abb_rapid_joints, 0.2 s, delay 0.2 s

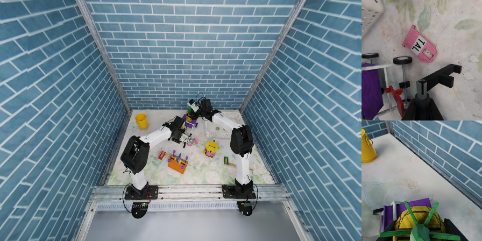R joints 23 123 104 -16 -21 -17, 533 -13 181, 56 63 -54, 76 -65 3, 60. L joints -34 101 74 -36 8 85, 343 49 105, 30 -36 -88, -79 43 -45, 16. Camera -138 74 864, 65 -1 -76, -1 -100 1
T_ROB_R: MoveAbsJ [22.6,122.5,103.7,-16.3,-21.3,-17.3], vmax, fine, tool0;
T_ROB_R: g_MoveTo 60.4;
T_ROB_L: MoveAbsJ [-34.0,101.4,74.4,-35.7,7.8,85.1], vmax, fine, tool0;
T_ROB_L: g_MoveTo 16.4;

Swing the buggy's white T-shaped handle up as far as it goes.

T_ROB_R: MoveAbsJ [22.6,125.4,102.5,-14.5,-21.5,-16.7], vmax, fine, tool0;
T_ROB_R: g_MoveTo 48.5;
T_ROB_L: MoveAbsJ [-34.1,101.3,74.2,-35.8,7.8,84.8], vmax, fine, tool0;
T_ROB_L: g_MoveTo 5.9;
